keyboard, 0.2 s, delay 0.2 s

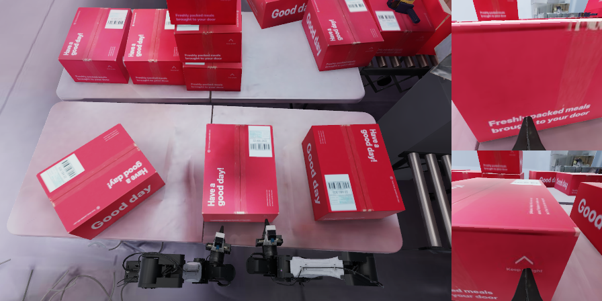R 173 1106 194, -3 12 99, 100 -2 4, 0. L -8 1148 173, 18 11 98, 98 2 -18, 0. Camera 1248, 1 91 42, 100 -1 0

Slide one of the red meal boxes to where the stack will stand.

R> d2 f10 w1 e1 j1 L> d1 w8 q2
